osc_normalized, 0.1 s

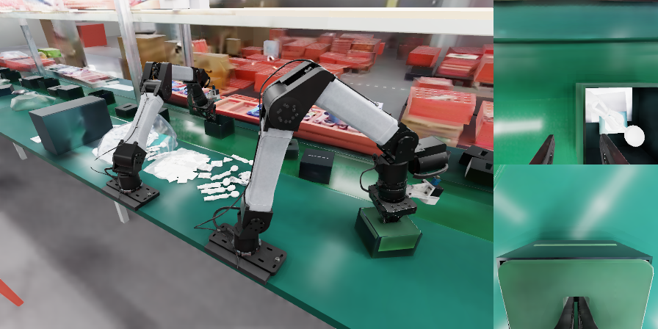R 223 -515 68, 13 -17 -98, -79 -62 0, 6. L 555 356 60, 40 -9 -91, -5 -100 8, 45. Camera -393 -500 545, 71 48 -52, 55 -83 -1

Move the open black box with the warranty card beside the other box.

[0.001, 0.000, 0.003, 0.000, 0.000, 0.000, 0.70, 0.000, 0.000, 0.000, 0.000, 0.000, 0.000, 0.02]
